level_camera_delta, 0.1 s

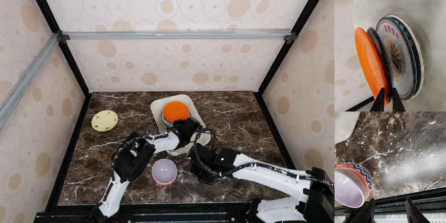R 123 782 274, -26 95 15, 83 30 -48, 44. L 65 810 564, -8 54 84, 4 84 -54, 12. Camera 894, 1 78 62, 100 -1 0

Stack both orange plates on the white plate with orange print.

R500500500500500500501 L502527501499501500488
